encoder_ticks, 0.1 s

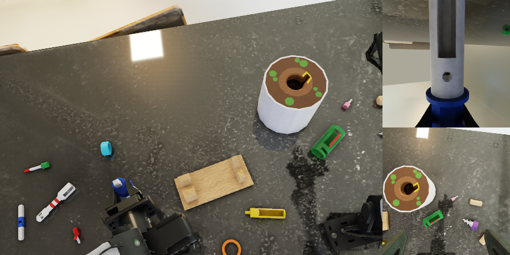R joints -14 77 99 -84 -6 -12, 274 -395 324, 48 -1 -88, 0 -100 1, 92. L joints -75 83 39 -41 -72 95, 211 180 142, 92 22 -31, -24 97 -2, 30. Camera 5 8 844, 39 -2 -92, -24 -97 -8
1890,2924,3178,1090,1978,1908,92,1195,2989,2494,1583,1232,3129,30

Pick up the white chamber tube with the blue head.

1890,2924,3178,1090,1978,1908,92,1195,2994,2495,1580,1247,3126,52
